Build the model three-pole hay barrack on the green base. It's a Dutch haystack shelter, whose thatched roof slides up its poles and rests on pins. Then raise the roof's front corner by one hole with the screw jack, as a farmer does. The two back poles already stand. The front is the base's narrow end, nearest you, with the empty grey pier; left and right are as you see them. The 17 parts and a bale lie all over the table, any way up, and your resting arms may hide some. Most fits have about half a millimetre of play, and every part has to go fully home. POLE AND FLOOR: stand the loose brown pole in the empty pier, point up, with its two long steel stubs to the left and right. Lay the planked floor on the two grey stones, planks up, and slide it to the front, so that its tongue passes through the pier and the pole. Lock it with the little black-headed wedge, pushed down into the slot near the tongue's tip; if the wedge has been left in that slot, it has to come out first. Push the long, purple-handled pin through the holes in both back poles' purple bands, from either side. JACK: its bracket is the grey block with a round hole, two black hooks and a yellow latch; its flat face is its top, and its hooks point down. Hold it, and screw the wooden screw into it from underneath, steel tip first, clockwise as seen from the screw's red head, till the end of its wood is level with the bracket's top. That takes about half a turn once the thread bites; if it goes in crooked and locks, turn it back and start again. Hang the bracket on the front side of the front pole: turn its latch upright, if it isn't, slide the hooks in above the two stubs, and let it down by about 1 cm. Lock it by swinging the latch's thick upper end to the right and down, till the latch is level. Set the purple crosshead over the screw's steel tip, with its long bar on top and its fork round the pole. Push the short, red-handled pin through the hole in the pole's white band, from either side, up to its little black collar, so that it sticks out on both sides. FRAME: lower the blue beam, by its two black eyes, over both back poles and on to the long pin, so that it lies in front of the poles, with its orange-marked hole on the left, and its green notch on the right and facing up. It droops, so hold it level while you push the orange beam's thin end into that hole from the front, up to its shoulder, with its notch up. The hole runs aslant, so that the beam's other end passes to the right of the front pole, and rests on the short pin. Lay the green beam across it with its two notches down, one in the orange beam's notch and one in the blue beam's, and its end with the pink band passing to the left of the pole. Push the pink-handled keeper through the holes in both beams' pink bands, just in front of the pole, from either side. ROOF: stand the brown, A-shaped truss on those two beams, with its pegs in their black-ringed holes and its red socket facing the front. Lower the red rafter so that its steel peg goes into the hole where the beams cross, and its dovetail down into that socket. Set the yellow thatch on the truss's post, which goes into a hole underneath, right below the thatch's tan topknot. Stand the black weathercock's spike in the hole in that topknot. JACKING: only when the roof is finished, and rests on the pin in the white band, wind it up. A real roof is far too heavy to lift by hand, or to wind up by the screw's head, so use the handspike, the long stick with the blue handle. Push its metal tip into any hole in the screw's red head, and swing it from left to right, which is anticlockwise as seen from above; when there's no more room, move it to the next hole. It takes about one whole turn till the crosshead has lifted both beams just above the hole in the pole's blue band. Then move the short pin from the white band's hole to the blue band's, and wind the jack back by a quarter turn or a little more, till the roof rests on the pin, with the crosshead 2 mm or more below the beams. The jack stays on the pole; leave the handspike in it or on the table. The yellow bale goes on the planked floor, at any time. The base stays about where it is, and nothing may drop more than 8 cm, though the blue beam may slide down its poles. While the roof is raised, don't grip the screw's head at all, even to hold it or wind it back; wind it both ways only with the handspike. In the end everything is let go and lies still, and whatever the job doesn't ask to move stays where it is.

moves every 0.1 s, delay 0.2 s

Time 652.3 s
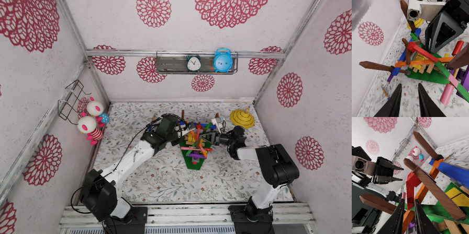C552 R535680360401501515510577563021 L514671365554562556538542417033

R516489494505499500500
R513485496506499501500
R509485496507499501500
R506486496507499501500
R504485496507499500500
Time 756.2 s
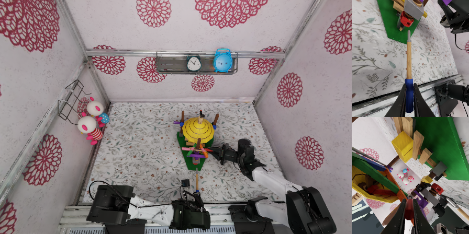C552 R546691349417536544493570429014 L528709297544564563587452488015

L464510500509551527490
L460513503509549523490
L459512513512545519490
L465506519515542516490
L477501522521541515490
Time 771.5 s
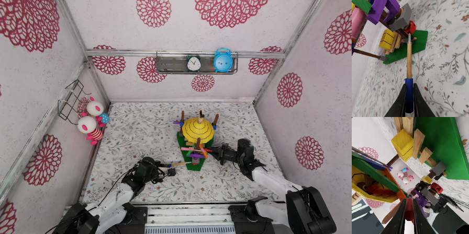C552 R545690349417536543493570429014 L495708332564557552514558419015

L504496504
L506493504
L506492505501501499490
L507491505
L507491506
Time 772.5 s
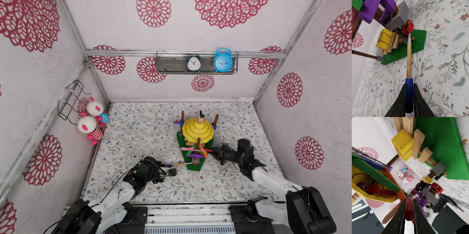C552 R545690349417535543493570429014 L496709332564558550512556418015

L504492505
L503494503
hold
hold
hold
L501500500499501499490
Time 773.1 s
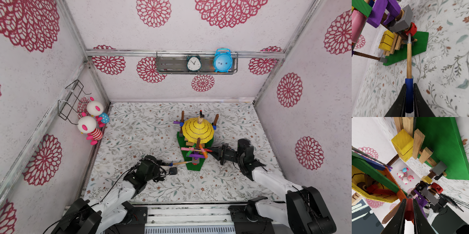C552 R545690349417535543493570429014 L497707333564557551513557419015

L502500500
L503500501
L505500501499502500490
L505500501
L505499501
L505499501500501500490
L505499502499501500490
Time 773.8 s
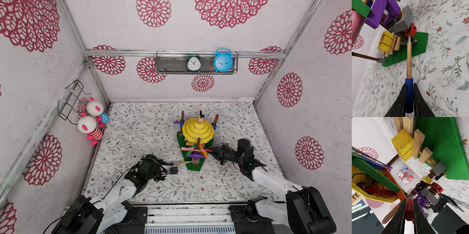C552 R545690349417535543493570429014 L498708334565558549512556418015

L506499502
L506499502500502500490
L505499502
L504498501
L504498501
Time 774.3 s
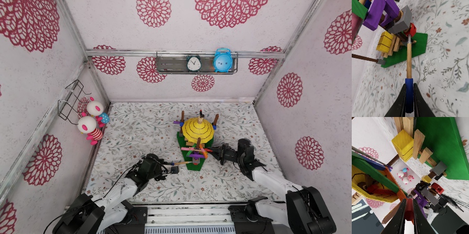C552 R545690349417535543493570429014 L499708334565559548511555417015

L504498501
L504498501
L504497501
L504497501
L504497501
L504497501
L504497500
L504497501
L504497501
L504497500
L507494500503507498490
L510491500504513496490
L509492504504513495490
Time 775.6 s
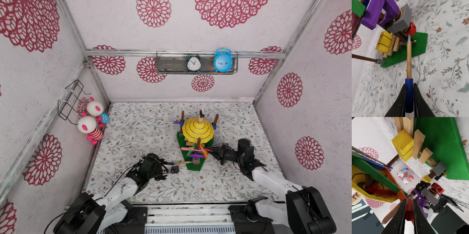C552 R545690349417535543493570429014 L499708334565560548511555417015

L509494506503513495490
L505496509502507495490
L501497512501502496490
L501497508502499497490
L501496504502497498490
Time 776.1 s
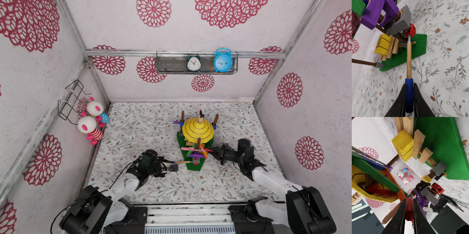C552 R545690349417535543493570429014 L500709337570558542505554416015

L501496499503497499490
L501497496503497499490
L500497496503497499490
L499498497502498499490
L499498498
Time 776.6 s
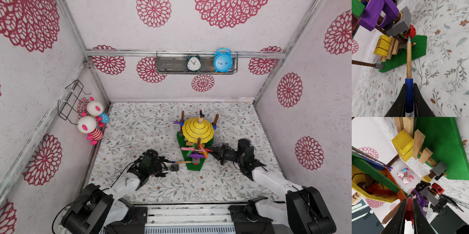C552 R545690349417535543493570429014 L501709336570558542506554416015

L499498498
L499498498
L499498498
L499499499
hold
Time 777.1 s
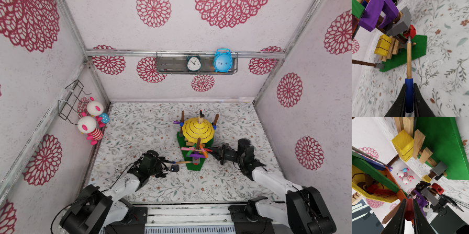C552 R545690349417535543493570429014 L501709336569558543507554416015

hold
hold
hold
hold
hold
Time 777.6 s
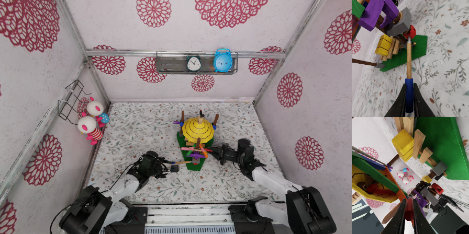C552 R545690349417535543493570429014 L500709336569557544508555417015

hold
L492505492488486502490
L485512483476472504490
L488508479473468502490
L491506481473469500490
L494505484474470498490
L496504485476471496490
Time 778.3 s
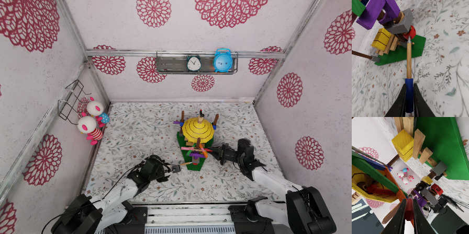C552 R545690349417535543493570429014 L501708330563563546522542412015

L498502486477471495490
L499501488479472494490
L502499489480472492490
L504497490482472491490
L505496492484472490490
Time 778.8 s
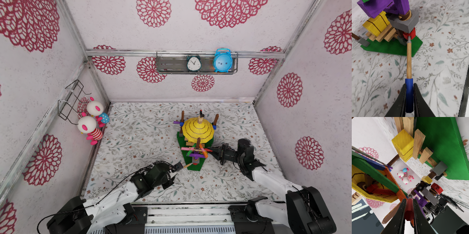C552 R545690349417535543493570429014 L503708322557569543549514414015

L506494495485472489490
L504495497488471490490
L502497499490469492490
L503498499493468495490
L503500500495468497490
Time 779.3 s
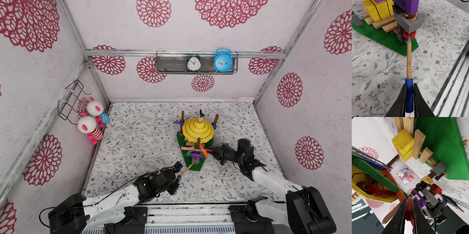C552 R545690349417535543493570429014 L508708315557570544570487429015

L507499499496468497490
L510499498497469496490
L515496498496469492490
L519494499496469488490
L520493501496469483490
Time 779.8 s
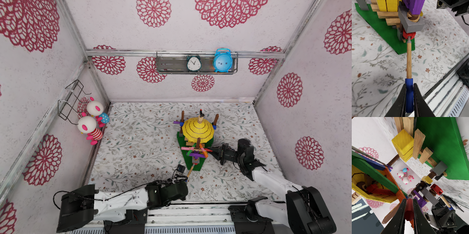C552 R545690349417535543493570429014 L516707309551569552585472454015

L520492502496469480490
L521491504497469477490
L523489506498469474490
L525488507501469472490
L526487508502470470490
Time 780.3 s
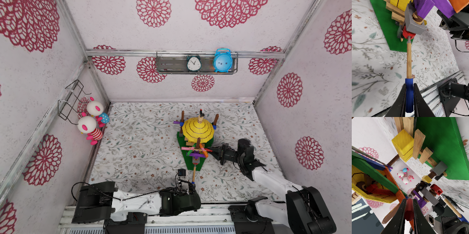C552 R545690349417535543493570429014 L526706306548563561584448487015

L526486509504472469490
L525485509506474467490
L520490508507478472490
L516495506508481477490
L511497505507485483490
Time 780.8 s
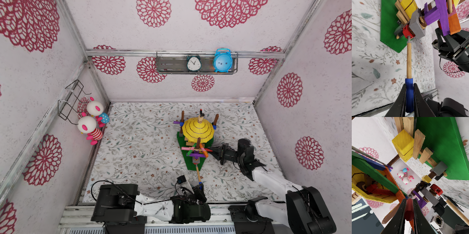C552 R545690349417535543493570429014 L536706305548547574560421511015

L508500504507488488490
L505503503506492494490
L503507502505495499490
L501507501504496502490
L500507501504497504490
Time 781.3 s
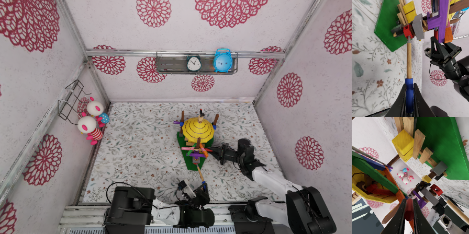C552 R545690349417535543493570429014 L540706306545533583539409514015

L500507500503498505490
L499507500503498506490
L499507500503498506490
L499507500503499507490
L498507500503499507490
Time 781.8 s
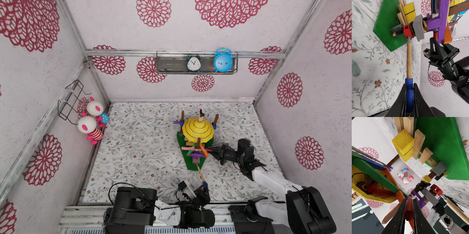C552 R545690349417535543493570429014 L541706306545531584536408514015

L497506500502500506490
L497505500502500505490
L497504500501500505490
L497504500501500504490
L498503500
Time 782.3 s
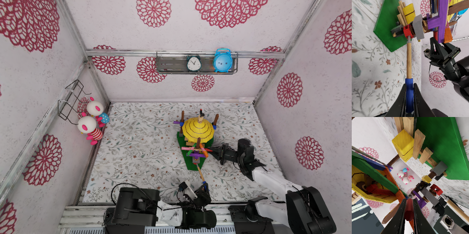C552 R545690349417535543493570429014 L541707306543530585539409513015

L498502500
L498502500
hold
hold
hold
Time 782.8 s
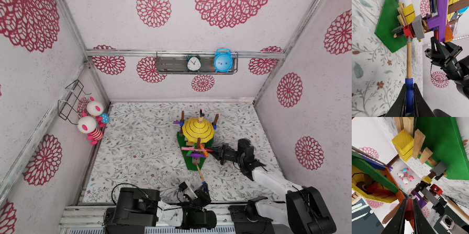C552 R545690349417535543493570429014 L540708306542531585541410512015

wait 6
L495502498498498502490
L492503495497496504490
L495510483496504515490
L498517470496512525490
L487521465495524538490
R501500502 L479521461494533548490
R502500503 L468514463493542552490
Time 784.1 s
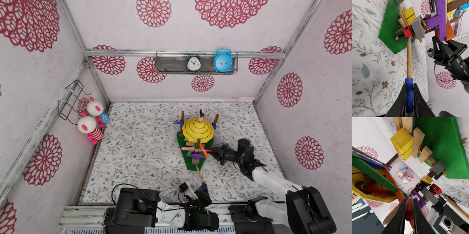C552 R545690348416535541494570428014 L539709305538536586553416512015

R502500503 L462508467493548553490
R503500505502503499500 L459504473496551549490
R503500505502503499500 L459503479499553546490
R503500506502503499500 L465503482503555538490
R504500506502504499500 L472502482504557531490
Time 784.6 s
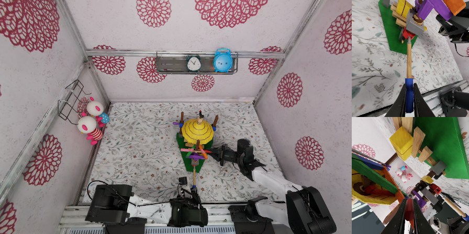C552 R544690347415535539495569428014 L525708302540559570589455487015

R504499506502504499500 L470504486505557525490
R504500506502504499500 L467506490504556521490
R504500506501503499500 L469505497507553518490
R504500506501503499500 L472502504511550516490
R505500506501503499500 L479499508518547516490
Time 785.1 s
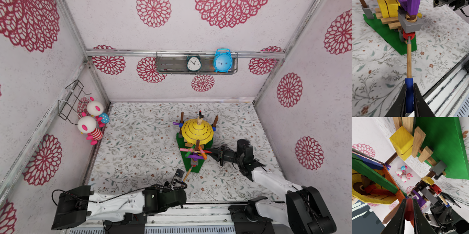C552 R543690347415535539495569428014 L510706308549568554581486443015

R505500506501503499500 L484496512523545516490
R505500506501503499500 L488492517527541514490
R505500506501503499500 L491488522530539511490
R505500506501503499500 L490491524528532507490
R505500506501503499500 L489493527526524504490
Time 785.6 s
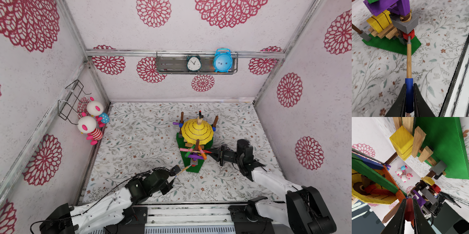C552 R543690346415535539495569428014 L500706318556569545550514415015

R505500506501503499500 L492496523521516502490
R505500506502503499500 L494497522517509502490
R505500506502503499500 L497501515512505502490
R505500506501503499500 L499505509508504502490
R505500506501503499500 L499503506505502501490
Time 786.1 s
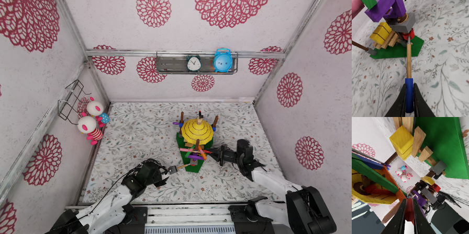C552 R543690346415535539495569428014 L497707325564564544529533410015

R505500505501503499500 L497502504503500501490
R504500505501503499500 L496501503
R504500505 L496501503
R504500504 L496501502
R504500505 L496501502
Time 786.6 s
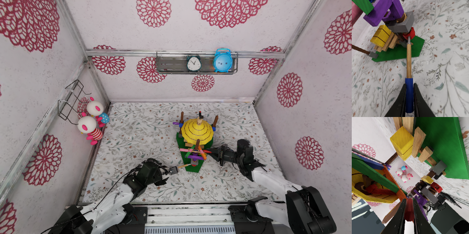C552 R544690347415535539495569428014 L498708327564562545526538411015

R504500505 L496501502
R504500504 L496501502
R504500504 L496501502
R504500504 L497501501
R503500504 L497501501
R503500504 L498501500
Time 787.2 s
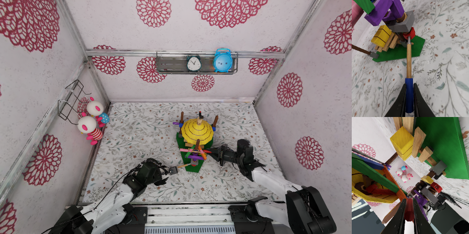C552 R544690347415535539495569428014 L498708327564562545525539411015

R504500504 L498501500
R504500504 L498501500
R503500504 L498501501
R503500504 L498501501
R504500504
R504500504
R503500504
R503500504
R504500504
R504500504
R503500504 L497505495489487498490
R503500504 L494508490478475496490
R504500504 L499505487475471493490
R504500504 L502501488477470492490
R503500504 L503501489479471492490
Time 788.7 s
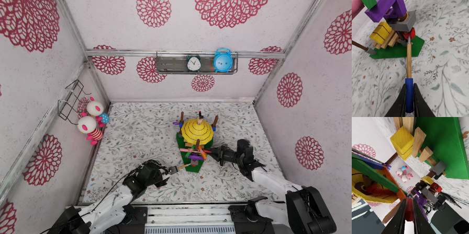C552 R544690347415535539495569428014 L498708324563564544534529410015

R503500504 L503500490481471491490
R503500504 L505497492483471489490
R503500503 L507495494485470487490
R503500503 L506495496487469487490
R503500503 L505496498488468487490
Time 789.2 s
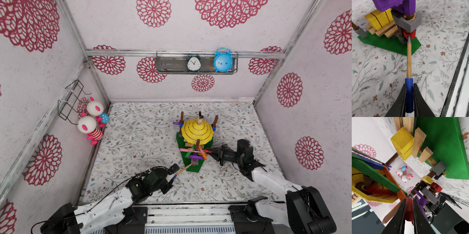C552 R544690347415535540495570428014 L502708317559568544558502419015

R503500503 L504497499491467489490
R503500503 L504498499493466491490
R503500503 L506498498494466491490
R503500503 L509497497495466491490
R503500503 L516494497495467487490
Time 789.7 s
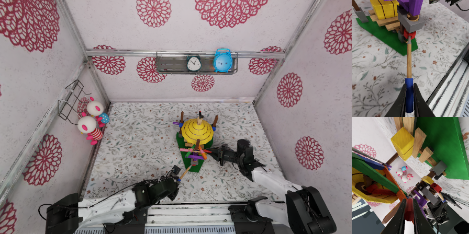C552 R544690347415535540495570428014 L507708311555567550576484437015

R503500503 L521492496495468484490
R503500503 L523491498494468479490
R502500502 L524489498493468475490
R502500502 L525488500493468471490
R502500502 L526488501494468468490
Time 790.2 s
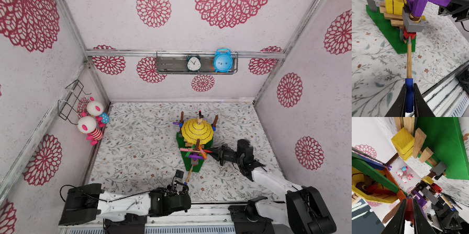C552 R544690347415535540494570429014 L516708306547565560588470464015

R502500502 L527488502496469467490
R502500502 L529487502498470466490
R502500502 L527488502499474468490
R502500501 L525489502501477470490
L520490503501481473490
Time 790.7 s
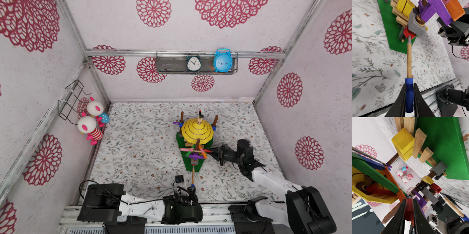C552 R544690348415535541494570429014 L526708303545556570581442494015

L518490503502484476490
L514492502502486479490
L512494502503488482490
L510497501503491487490
L508499500502493491490
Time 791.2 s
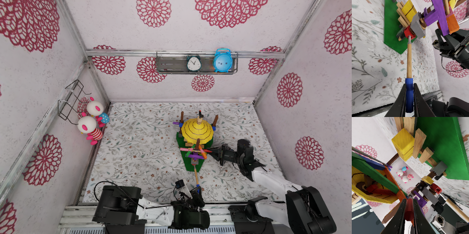C552 R544690348416535541494570429014 L532708303544545578565424507015

L506499499501495494490
L504498499501496495490
L503499499501497496490
L502499499501498497490
L502499499501498497490
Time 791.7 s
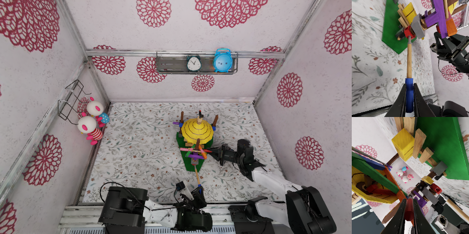C552 R544690348416535541494570429014 L534708303543541581559420510015

L502499499501498497490
L502499499501498497490
hold
hold
hold
hold
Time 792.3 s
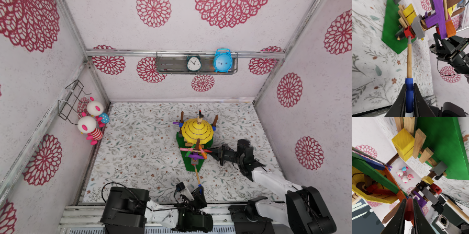C552 R544690348416535541494570429014 L535708303542540582557418510015

hold
L491503497499503502490
L483507495497506504490
L485501491496506502490
L490496488495505501490
L498498484496505501490
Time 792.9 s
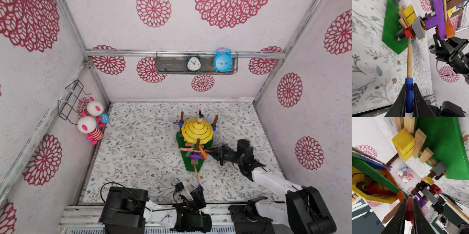C552 R544690348416535541494570429014 L533707303543539581556418510015

L501500481497506502490
L502501482497506502490
L503502482497507502490
L504503483496507502490
L505503483495508502490
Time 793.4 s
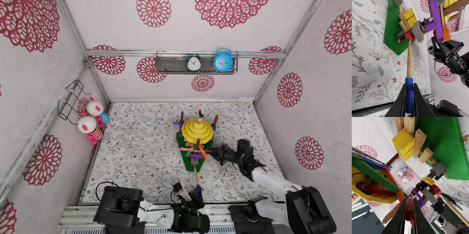C552 R544690348416535541494570429014 L532706302543538582555417510015

L505502487495507502490
L507499491496506500490
L508498492496506499490
L508497494496505499490
L507497495497504499490
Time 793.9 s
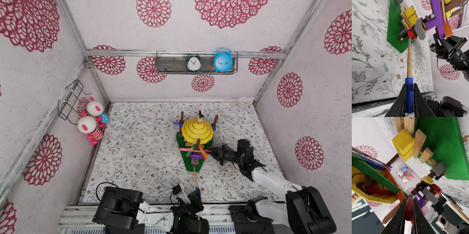C552 R544690348416535541494570429014 L531707299544541580558419510015

L505498497498503499490
L504499498
L503498499
L501498500
hold
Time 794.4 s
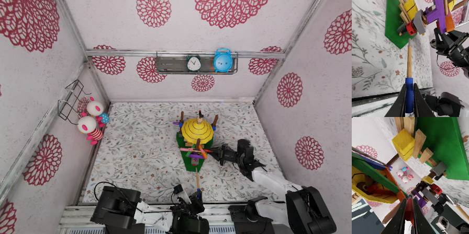C552 R544690348416535541494570429014 L532707297547543577558419510015

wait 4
L485508500506506521490
L470516499512513542490
L473513494515522549490
L483508488515529549490
L479504492514534544490
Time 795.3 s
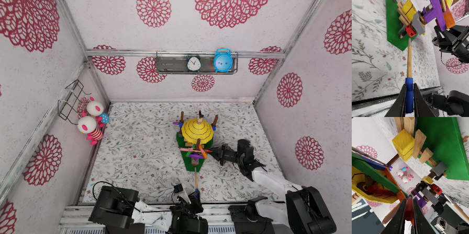C552 R544690348416535541494570429014 L529708298544547576572431501015

L472502498513537540490
L464505502512540534490
L463511504512542531490
L463516505510543526490
L464517504509545521490
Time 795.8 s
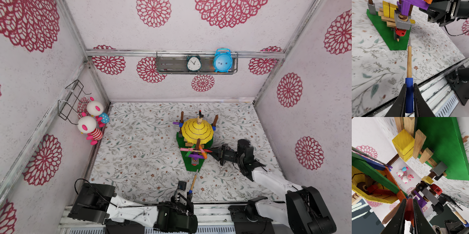C552 R544690348416535541494570429014 L519706297550557565587470460015

L469511509511542516490
L475505512514541512490
L485499514519539511490
L490497514523539511490
L495496513527539512490
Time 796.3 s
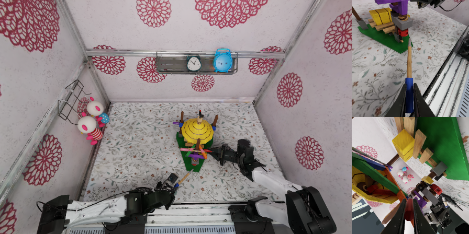C552 R544690348416535541494570429014 L503706307563559551567492426015

L497494515531539511490
L498491519535539510490
L500487522538539508490
L501487527538536506490
L501487530538534504490
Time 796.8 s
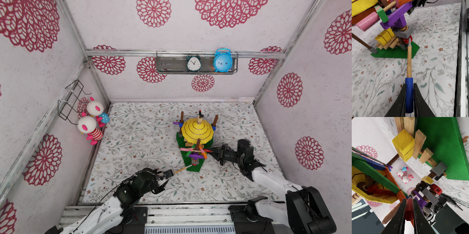C552 R544690348416535541494570429014 L496703319570554547538528412015

L497493534531525502490
L495496536525519500490
L500496527518512498490
L504494522514507496490
L512492506510507496490
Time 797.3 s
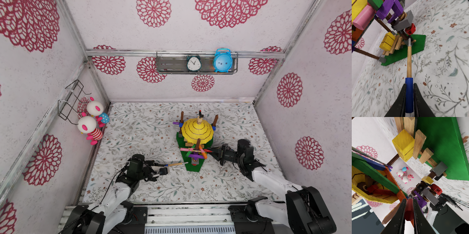C552 R544690348416535541494570429014 L490708333574551543513553416015

L516495494506507496490
L513497491503506496490
L509500492500504497490
L504500496499502497490
L503500497498502497490
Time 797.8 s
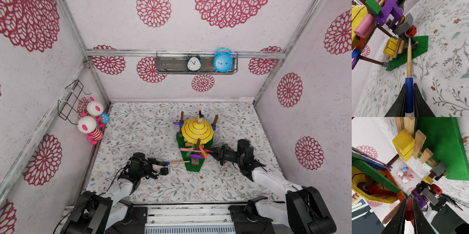C552 R544690348416535542494570429014 L492707335578545544508561421015

L503501496498502497490
L503501496498502498490
L503502496498502498490
L502502496497501498490
L501503496
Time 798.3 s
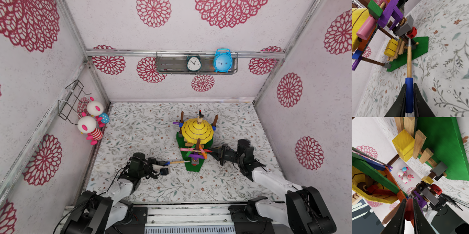C552 R544690348416535542494570429014 L493707335578544544508562422015

L501501498
hold
hold
hold
hold
